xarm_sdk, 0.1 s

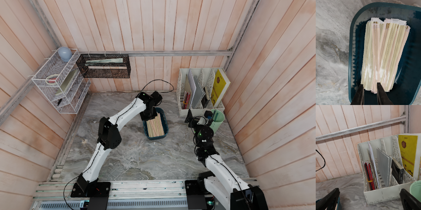R 333 -286 259, 100 -8 4, -7 -97 -21, 91. L 389 -2 115, 18 2 -98, 30 -95 4, 20. Camera -122 -53 885, 63 -1 -77, -2 -100 0
right.set_servo_cartesian([332.5, -285.8, 259.3, -78.2, -77.3, -106.1])
right.set_gripper_position(850)
left.set_servo_cartesian([388.8, -1.9, 115.2, 177.9, -10.1, 18.0])
left.set_gripper_position(186)

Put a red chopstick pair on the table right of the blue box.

left.set_servo_cartesian([376.0, -5.3, 110.6, 180.7, -6.9, 18.5])
left.set_gripper_position(183)
